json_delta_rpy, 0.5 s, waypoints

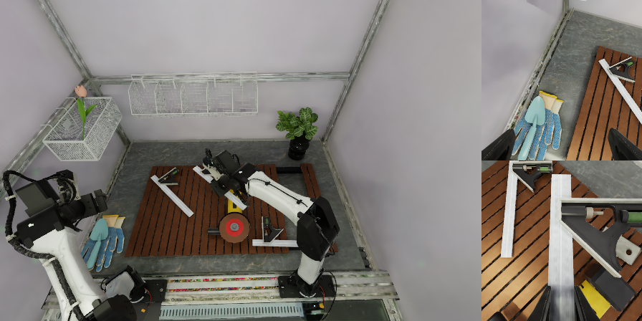R 335 19 175, 41 43 -81, 71 -71 -1, 25. L 217 426 270, 66 23 -72, 34 -94 0, 94. Camera -123 -64 883, 63 -2 -77, -3 -100 0

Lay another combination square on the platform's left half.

{"right": {"position": {"x": 73.0, "y": 118.2, "z": 10.0}, "rotation": {"roll": 6.8, "pitch": -8.1, "yaw": -25.4}, "grip": 0.15}, "left": {"position": {"x": -0.1, "y": 0.0, "z": -0.4}, "rotation": {"roll": 0.0, "pitch": -0.5, "yaw": 0.0}}}
